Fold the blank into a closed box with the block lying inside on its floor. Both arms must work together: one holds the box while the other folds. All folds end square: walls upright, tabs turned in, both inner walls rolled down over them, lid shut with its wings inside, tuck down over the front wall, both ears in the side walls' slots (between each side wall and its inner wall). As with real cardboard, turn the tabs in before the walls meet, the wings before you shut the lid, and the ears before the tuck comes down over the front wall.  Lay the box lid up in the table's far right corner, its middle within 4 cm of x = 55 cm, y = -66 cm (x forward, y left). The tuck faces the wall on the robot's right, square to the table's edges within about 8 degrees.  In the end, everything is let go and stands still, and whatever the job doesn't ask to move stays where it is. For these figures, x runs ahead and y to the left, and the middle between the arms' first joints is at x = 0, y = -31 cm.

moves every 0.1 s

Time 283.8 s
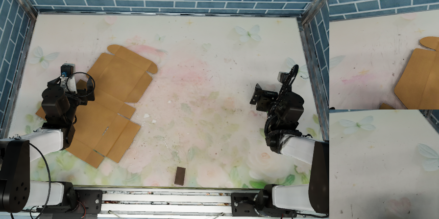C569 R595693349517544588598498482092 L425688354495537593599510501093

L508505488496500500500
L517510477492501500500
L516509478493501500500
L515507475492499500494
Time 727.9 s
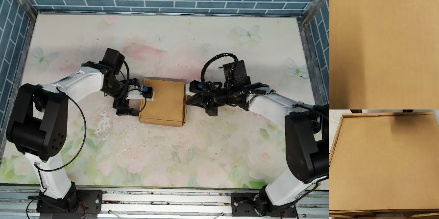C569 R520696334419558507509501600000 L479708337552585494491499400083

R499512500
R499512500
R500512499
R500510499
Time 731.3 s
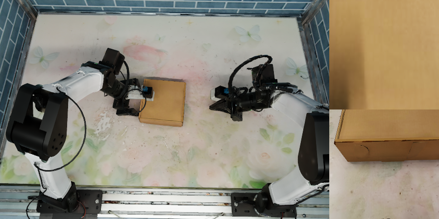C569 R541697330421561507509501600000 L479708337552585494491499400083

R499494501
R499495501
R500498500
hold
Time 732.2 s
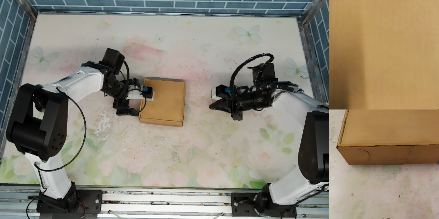C569 R540696331420560506509502600000 L479708337552585494491499400083

R472520516
R466520516
R475513514
R479512514503503499500
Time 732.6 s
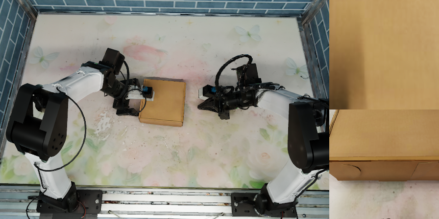C569 R531702333419558503506504600000 L479708337552585494491499400083

R482512512502503498500
R483514508502503498500
R484513505501503497500
R487510504502503497500
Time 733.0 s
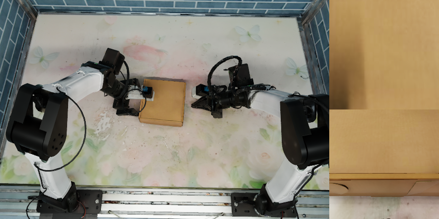C569 R526704335418558504507503600000 L479708337552585494491499400083

R490510502501503497500
R492511499500503497500
R493511498500503497500
R495510499500503496500
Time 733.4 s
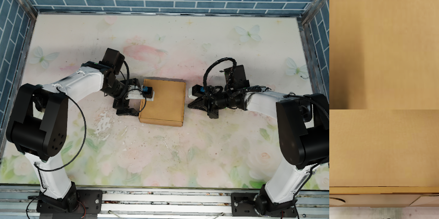C569 R523705335418558505507503600000 L479708337552585494491499400083

R495509500501502496500
R495508500501502497500
R494508499501502497500
R494508498501502497500
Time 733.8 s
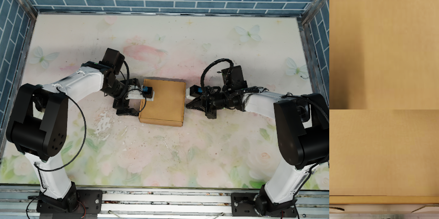C569 R521706334418558505507502600000 L479708337552585494491499400083

R496508498500502497500
R498508499500502497500
R500507500501503497500
R500507500501503497500
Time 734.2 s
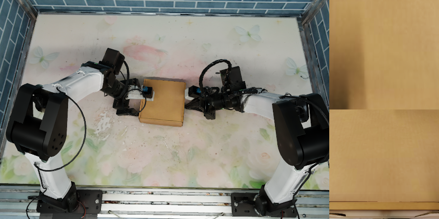C569 R520706334418558505507503600000 L479708337552585494491499400083

R500507499501502497500
R500506500501502497500
R500505500501502497500
R500503500
